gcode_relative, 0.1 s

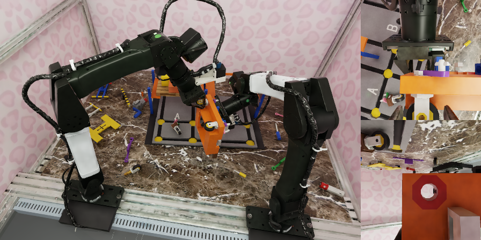R 264 -35 156, -30 82 -49, -93 -36 -3, 31. L 248 -18 266, 19 -46 -87, -93 -36 -1, 42. Camera -278 -32 746, 67 10 -74, 15 -99 0

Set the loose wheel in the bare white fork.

T1 G91 G1 X0.0 Y0.0 Z0.0 A0.0 B0.0 C0.0 S0.0
T2 G91 G1 X-0.3 Y0.9 Z2.0 A0.0 B0.0 C0.0 S42.8
